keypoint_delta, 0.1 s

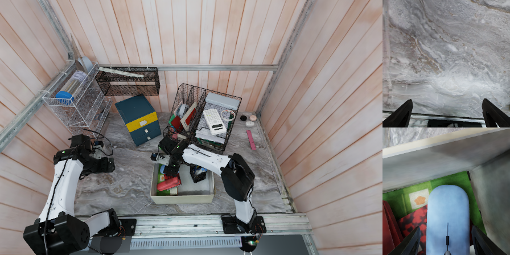R -112 791 368, -33 94 9, 23 -1 97, 66. L -421 724 334, -2 97 26, 99 0 10, 88. Camera 886, 0 77 63, 100 0 0

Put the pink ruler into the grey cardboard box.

R508462494499500505500501496 L500500500495500500504499501
